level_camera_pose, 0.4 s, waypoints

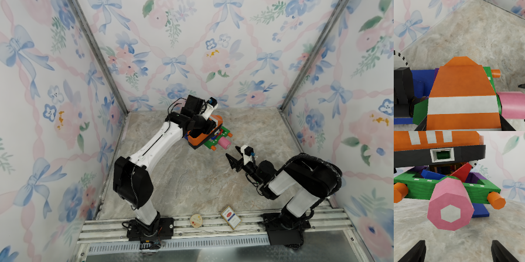R 187 714 432, -62 1 78, 78 1 62, 66. L 64 585 516, 54 65 54, 71 0 -71, 58. Camera 859, 1 78 62, 100 -1 0
R547678358438501578578501562066 L516646379554565554571500429058

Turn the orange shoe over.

R547678358437499578578501563066 L515638377556560557571500430017
